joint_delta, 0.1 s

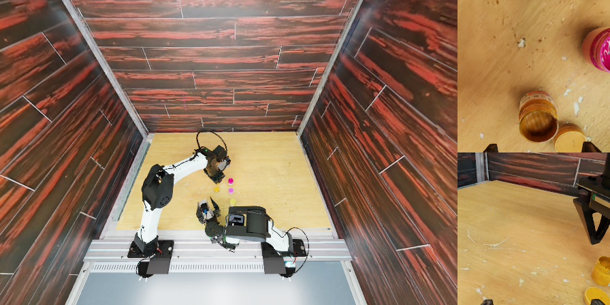R joints 82 123 36 81 60 -2, 198 65 87, 93 37 -6, 38 -92 12, 62. L joints -40 123 100 -57 1 8, 347 15 61, 10 -12 -99, -74 -67 1, 56. Camera -112 -56 884, 62 0 -79, 0 -100 0

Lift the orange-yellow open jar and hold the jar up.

R500500500500500500501 L498519483534495501501
